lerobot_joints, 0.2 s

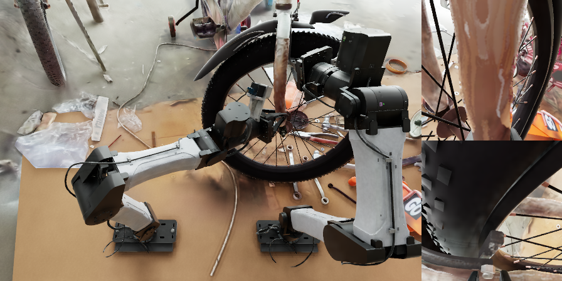R joints 7 66 101 -61 -9 75, 290 -171 450, 87 26 -42, -34 -30 -89, 18. L joints -58 80 57 17 1 -25, 248 -162 311, 52 -84 -11, -75 -52 41, 26. Camera -176 40 843, 54 -2 -84, 0 -100 2
{"right_j1.pos": 6.6, "right_j2.pos": 66.1, "right_j3.pos": 101.1, "right_j4.pos": -60.7, "right_j5.pos": -9.1, "right_j6.pos": 74.6, "right_grip.pos": 19, "left_j1.pos": -57.6, "left_j2.pos": 79.8, "left_j3.pos": 56.8, "left_j4.pos": 16.7, "left_j5.pos": 0.5, "left_j6.pos": -24.9, "left_grip.pos": 27}

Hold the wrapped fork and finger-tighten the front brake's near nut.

{"right_j1.pos": 6.8, "right_j2.pos": 66.6, "right_j3.pos": 100.3, "right_j4.pos": -59.5, "right_j5.pos": -9.2, "right_j6.pos": 72.7, "right_grip.pos": 18, "left_j1.pos": -57.3, "left_j2.pos": 79.9, "left_j3.pos": 56.8, "left_j4.pos": 18.5, "left_j5.pos": -0.3, "left_j6.pos": -24.1, "left_grip.pos": 19}
